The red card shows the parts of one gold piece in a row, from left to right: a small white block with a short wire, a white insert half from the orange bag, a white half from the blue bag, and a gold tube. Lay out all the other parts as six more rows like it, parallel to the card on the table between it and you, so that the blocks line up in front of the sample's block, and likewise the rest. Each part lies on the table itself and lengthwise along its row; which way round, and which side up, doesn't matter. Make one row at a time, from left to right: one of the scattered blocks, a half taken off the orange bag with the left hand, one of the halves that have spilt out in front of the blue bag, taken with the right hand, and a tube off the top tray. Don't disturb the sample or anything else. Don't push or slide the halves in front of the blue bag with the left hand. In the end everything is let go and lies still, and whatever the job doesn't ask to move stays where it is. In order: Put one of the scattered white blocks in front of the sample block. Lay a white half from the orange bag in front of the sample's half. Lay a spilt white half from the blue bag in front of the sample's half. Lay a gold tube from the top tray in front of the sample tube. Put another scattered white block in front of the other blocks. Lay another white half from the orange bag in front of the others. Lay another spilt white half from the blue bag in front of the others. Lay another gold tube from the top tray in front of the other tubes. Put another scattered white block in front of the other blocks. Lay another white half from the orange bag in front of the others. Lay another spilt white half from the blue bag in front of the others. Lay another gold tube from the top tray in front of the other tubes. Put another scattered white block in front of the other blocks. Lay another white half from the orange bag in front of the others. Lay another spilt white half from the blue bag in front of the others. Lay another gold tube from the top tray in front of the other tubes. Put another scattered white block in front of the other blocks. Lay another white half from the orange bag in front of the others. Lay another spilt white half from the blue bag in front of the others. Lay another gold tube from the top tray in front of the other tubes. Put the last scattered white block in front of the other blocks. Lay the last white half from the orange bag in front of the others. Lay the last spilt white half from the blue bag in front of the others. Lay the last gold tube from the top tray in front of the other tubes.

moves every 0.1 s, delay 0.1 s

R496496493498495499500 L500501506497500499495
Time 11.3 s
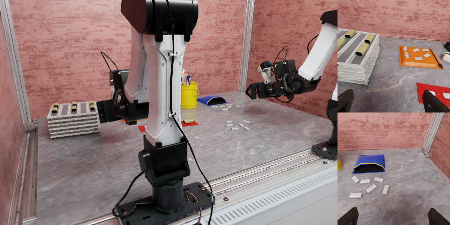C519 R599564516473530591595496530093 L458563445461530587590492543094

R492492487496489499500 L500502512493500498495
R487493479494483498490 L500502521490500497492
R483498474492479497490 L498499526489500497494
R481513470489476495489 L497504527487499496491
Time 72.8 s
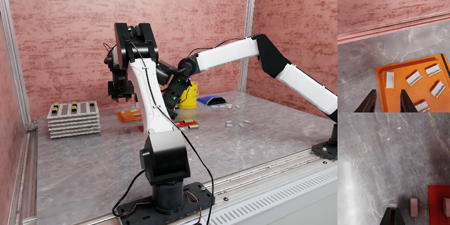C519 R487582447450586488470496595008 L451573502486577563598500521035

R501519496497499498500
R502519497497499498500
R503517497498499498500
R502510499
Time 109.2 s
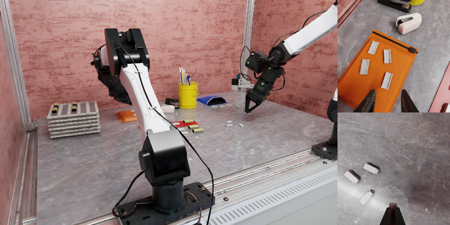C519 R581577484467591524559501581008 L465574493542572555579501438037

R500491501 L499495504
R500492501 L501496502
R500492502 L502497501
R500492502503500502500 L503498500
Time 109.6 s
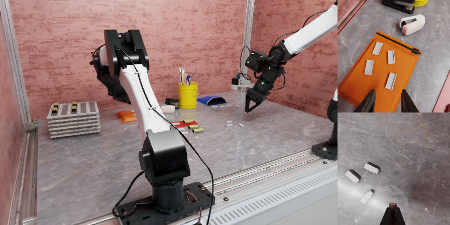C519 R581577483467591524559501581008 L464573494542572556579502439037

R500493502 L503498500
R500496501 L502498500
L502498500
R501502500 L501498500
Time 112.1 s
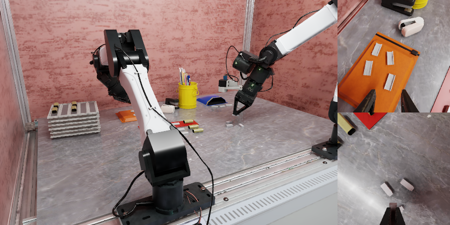C519 R565577474462591518541499591008 L465573494543571556579500439037

R455497484500491501500
R456498483500490501500
R457499482500490501500
R458499481500490501500
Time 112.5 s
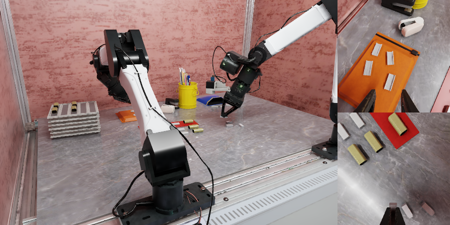C519 R552577468460591514530499595008 L465573494543571556579500439037

R457499480499490501500
R457499480499489500500
R458500479499489500500
R460502477499488499500
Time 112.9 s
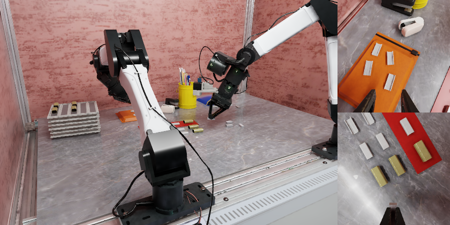C519 R539576463457590510520499598008 L465573494543571556579500439037

R462503475499488498500
R462503473498487498500
R462503473498487498500
R463504472498487498500
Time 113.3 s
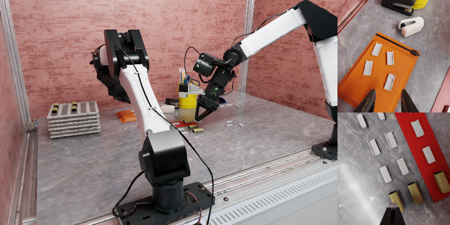C519 R526576457456589506509498600008 L465573494543571556579500439037

R463505470498487498500
R464505469498487497500
R465506468498486497500
R465506469497486497500
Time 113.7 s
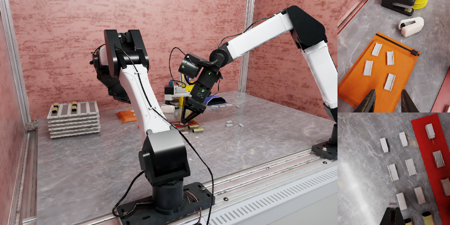C519 R513576450455589501497497600008 L465573494543571556579500439037

R467508469497486497500
R467510469497486496500
R470512469498487496500
R481512475498490495500
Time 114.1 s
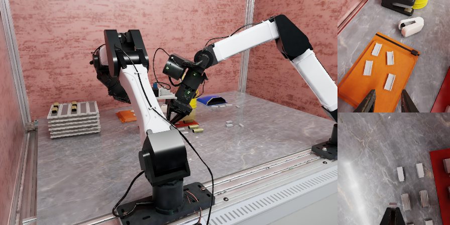C519 R499577443454589496484497599008 L465573494543571556579500439037

R487515477498490495500
R490516480497491495500
R488515482497491496500
R493519483497492496500
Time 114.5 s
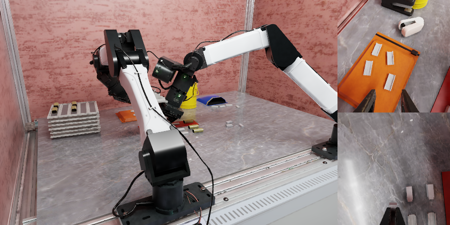C519 R493579439455589493477496597008 L465573494543571556579500439037

R498520485498493496500
R501520486498494496500
R500516488498495497500
R500514491497496498500
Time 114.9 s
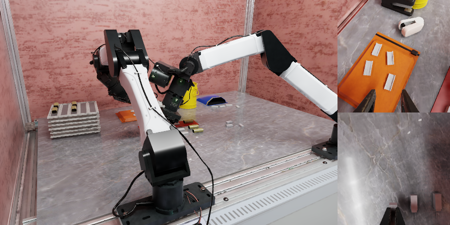C519 R491582438457590491472497596008 L465573494543571556579500439037

R499512493497497498500
R499512496497497498500
R498514499498498498500
R498513498498498499500
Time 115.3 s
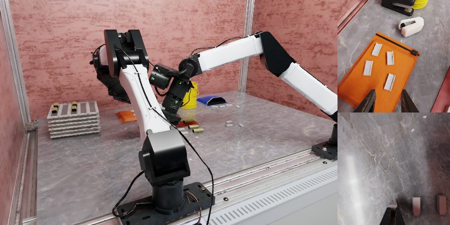C519 R491584437458590490470497595008 L465573494543571556579500439037

R499510498498498499500
R499508497
R499508497497499499500
R499508497497499499500
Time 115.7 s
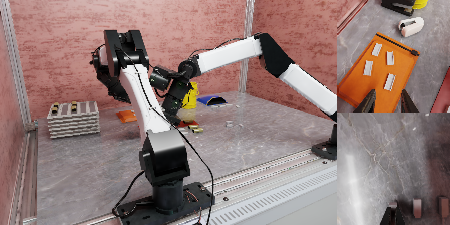C519 R491585437458590490470497595008 L465573494543571556579500439037

R499508497497499499500
R499507498
R499504498
R498499499
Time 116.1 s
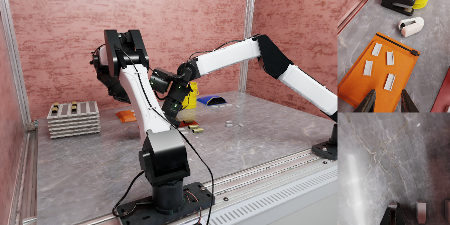C519 R491587437459590487469499595008 L465573494543571556579500439037

R499498499
hold
hold
hold
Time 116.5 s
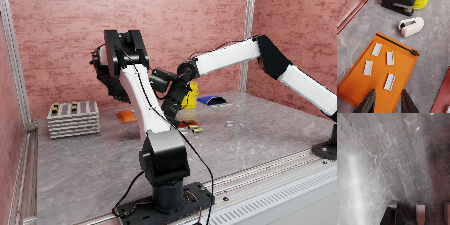C519 R491587437458590487469500595008 L465573494543571556579500439037

R502500500500500499528
R502500500500500499528
R502488500500500499517
R501477500
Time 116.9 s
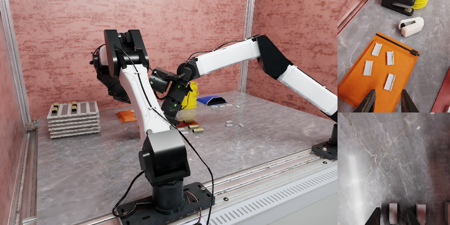C519 R491587437459590487469500595035 L465573494543571556579500439037

R507470507501504499500
R516470514501509498500
R529479523501514496500
R534476531501518497500
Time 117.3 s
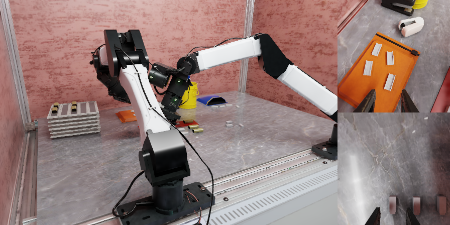C519 R493583438461591487471501596035 L465573494543571556579500439037

R532473536502520500500
R527473538503520503500
R525477537503520503500
R525481535503520503500
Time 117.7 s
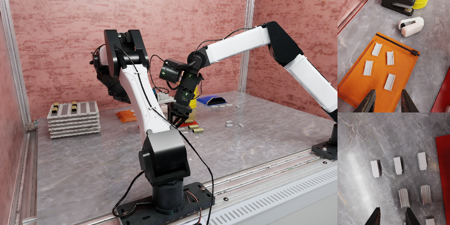C519 R505581448465593494488502599035 L465573494543571556579500439037

R525483535503520502500
R527483535503520502500
R527482536503521502500
R528482536503521502500
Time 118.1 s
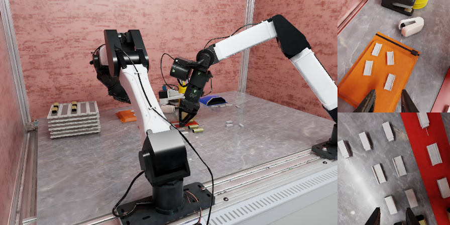C519 R515580458467594500506502600035 L465573494543571556579500439037

R528483536503521502500
R529484535503520502500
R529485534503520501500
R530485534503520501500
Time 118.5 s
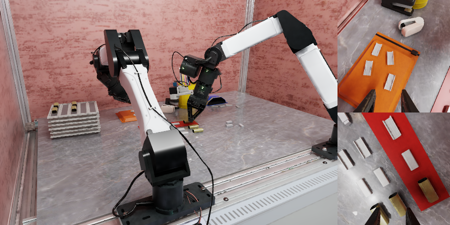C519 R524580468470595506525502597035 L465573494543571556579500439037

R530485534503520501500
R532486534503520501500
R532486534503520500500
R533486534503520500500
